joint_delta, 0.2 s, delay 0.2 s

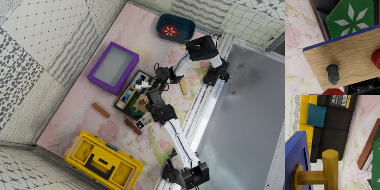R joints 43 119 46 63 -41 71, 274 100 108, 11 99 -12, 19 -14 -97, 11. L joints -41 74 69 -66 -1 -107, 219 129 191, 24 -22 -95, 89 -35 30, 22. Camera 158 376 1189, 14 -28 -95, -89 -45 0

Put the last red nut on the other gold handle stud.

R500500500500500500489 L500512496519495457494
